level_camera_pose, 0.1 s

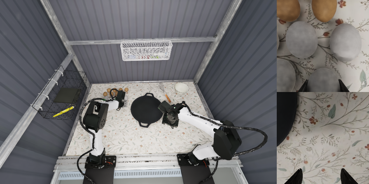R 211 789 360, 8 98 18, 95 -2 -32, 55. L -164 866 589, -2 82 57, 100 2 1, 41. Camera 890, -1 77 64, 100 2 0
R553697340508598518595498468055 L459716397498582557600502501041

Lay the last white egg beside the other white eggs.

R553697340509598518595498468056 L459716400499580559600500501037
